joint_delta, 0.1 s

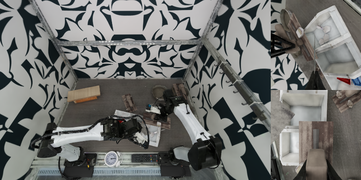R joints 12 74 64 -69 -23 -63, 226 -191 174, 10 41 -91, 97 -23 0, 28. L joints -78 88 75 -41 -16 70, 133 -80 209, 39 -50 -77, -48 61 -63, 2. Camera -121 -54 897, 63 0 -78, -1 -100 0

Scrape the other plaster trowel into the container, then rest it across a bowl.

R512498497508507511472 L494532536499499481498
